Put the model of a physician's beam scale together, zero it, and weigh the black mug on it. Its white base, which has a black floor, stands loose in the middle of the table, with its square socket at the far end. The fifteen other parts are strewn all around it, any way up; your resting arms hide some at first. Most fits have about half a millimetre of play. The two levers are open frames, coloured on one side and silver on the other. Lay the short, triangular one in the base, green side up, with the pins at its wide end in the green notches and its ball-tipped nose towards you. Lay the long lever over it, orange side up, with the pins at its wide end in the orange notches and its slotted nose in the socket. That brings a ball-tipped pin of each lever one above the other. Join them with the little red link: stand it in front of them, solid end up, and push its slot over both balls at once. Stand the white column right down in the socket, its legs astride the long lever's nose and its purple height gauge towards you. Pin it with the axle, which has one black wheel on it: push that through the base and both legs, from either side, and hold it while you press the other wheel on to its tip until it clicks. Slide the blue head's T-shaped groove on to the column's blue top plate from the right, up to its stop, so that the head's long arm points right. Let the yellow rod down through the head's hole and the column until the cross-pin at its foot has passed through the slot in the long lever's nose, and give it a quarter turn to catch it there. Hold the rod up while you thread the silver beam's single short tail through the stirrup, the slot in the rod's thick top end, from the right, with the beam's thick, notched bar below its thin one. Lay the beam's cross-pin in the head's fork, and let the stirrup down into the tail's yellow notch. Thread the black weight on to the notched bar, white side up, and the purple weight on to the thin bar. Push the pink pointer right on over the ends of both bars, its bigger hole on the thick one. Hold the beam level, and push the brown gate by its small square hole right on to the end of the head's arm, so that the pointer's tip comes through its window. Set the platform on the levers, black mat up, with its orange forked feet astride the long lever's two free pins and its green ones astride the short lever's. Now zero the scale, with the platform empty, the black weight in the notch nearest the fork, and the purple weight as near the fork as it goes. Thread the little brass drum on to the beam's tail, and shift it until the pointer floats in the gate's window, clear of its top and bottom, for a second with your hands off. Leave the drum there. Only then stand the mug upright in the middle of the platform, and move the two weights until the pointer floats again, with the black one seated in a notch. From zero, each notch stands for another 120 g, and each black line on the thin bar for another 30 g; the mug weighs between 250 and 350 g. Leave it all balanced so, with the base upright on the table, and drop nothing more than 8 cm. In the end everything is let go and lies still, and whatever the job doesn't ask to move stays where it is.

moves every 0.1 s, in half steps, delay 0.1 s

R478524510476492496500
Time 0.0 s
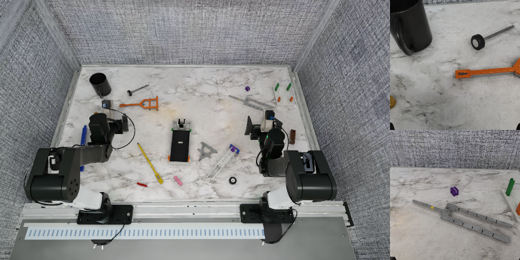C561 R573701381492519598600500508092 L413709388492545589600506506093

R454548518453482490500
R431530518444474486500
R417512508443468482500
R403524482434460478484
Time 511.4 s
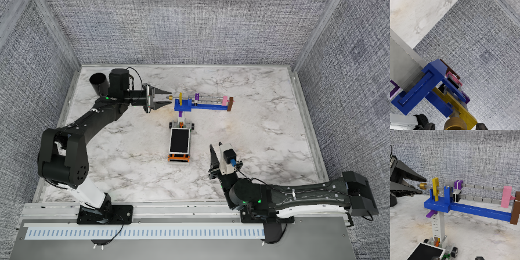C561 R521665332463497593593502537028 L482679382595524520502431573040

hold
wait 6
R486502526493506500500
R473504551487512499500
R460500571482518498500
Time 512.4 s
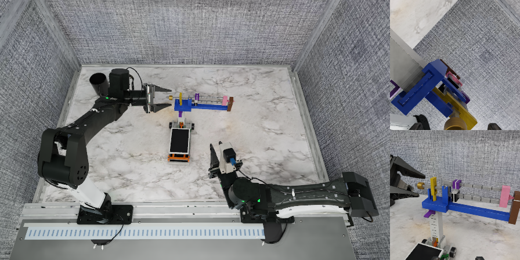C561 R520665334466498594594501534028 L482679382595524520502431573050

R455500574481518500500
R458502575479520501500
R473504553485514503500
R473502553486514504500
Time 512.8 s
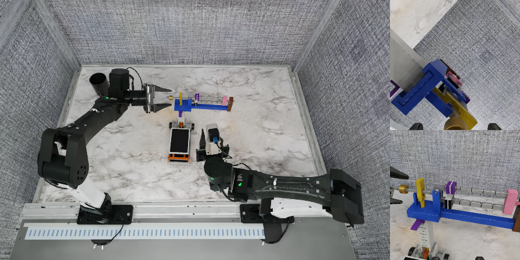C561 R514665347479508597598500521028 L482679382595524520502431573050

R471502559485516503500
R466498569485520503500
R471496554488516503500
R478500543491512504500
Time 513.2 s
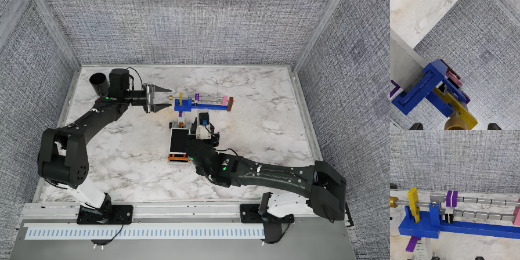C561 R509664358489514598599501511028 L482679382595524520502431573050

R482502538492510503500
R482500535493508504500
R482498531495506503500
R485498524495504503500
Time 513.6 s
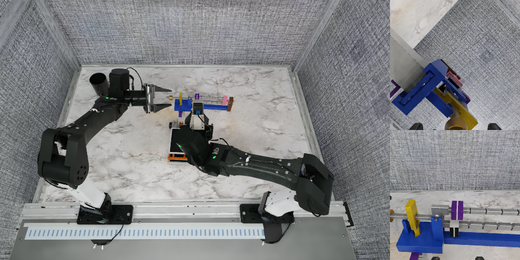C561 R506664364494518598600502506028 L482679382595524520502432573050

R489498516
R495502515
R498504516498502501500
R500504519
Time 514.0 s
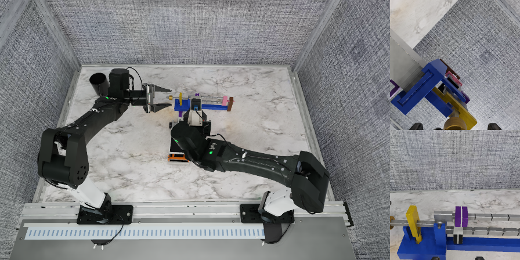C561 R505664367495519598600503504028 L482678382595524520502431573050

R499504520500504500500
R496502519
R493498514
R492494510
